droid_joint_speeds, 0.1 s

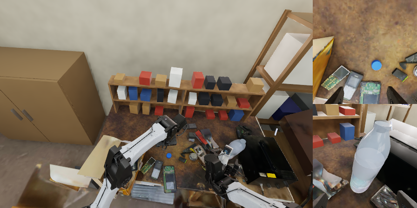R joints 29 76 26 15 66 23, 316 -310 141, 74 -63 -23, -62 -77 14, 95. L joints -43 124 123 -80 -12 -53, 356 25 153, 26 4 -96, 19 -98 1, 60. Camera -59 60 881, 70 3 -72, 7 -100 3

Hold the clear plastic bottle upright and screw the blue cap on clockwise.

[0.02, 0.47, -0.13, 0.95, 0.22, -0.21, 0.00, 0.06, 0.35, 0.13, 0.07, 0.24, -0.01, 0.38]
